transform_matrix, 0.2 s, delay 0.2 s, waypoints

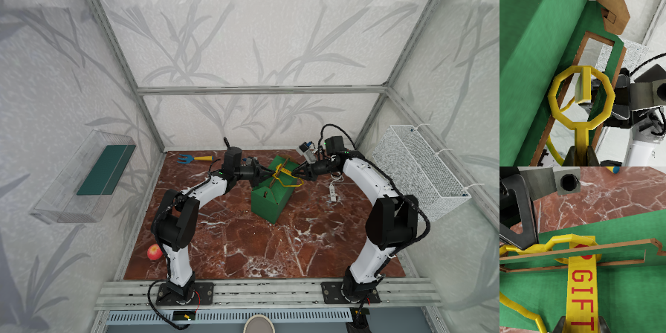R 400 -126 211, 20 81 -54, 83 -44 -35, 23. L 389 -30 223, 14 -97 -21, 32 -16 93, 9. Camera -133 63 882, 65 0 -76, -1 -100 -1
right matrix: 0.527 0.825 0.203 0.400 0.377 -0.442 0.814 -0.126 0.762 -0.352 -0.544 0.211; gripper: 0.023
left matrix: 0.936 0.322 0.141 0.389 0.200 -0.158 -0.967 -0.030 -0.289 0.933 -0.212 0.223; gripper: 0.009

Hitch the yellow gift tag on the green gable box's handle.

right matrix: 0.525 0.826 0.206 0.400 0.393 -0.450 0.802 -0.129 0.755 -0.340 -0.561 0.209; gripper: 0.013
left matrix: 0.924 0.313 0.220 0.406 0.275 -0.142 -0.951 -0.017 -0.267 0.939 -0.217 0.224; gripper: 0.000
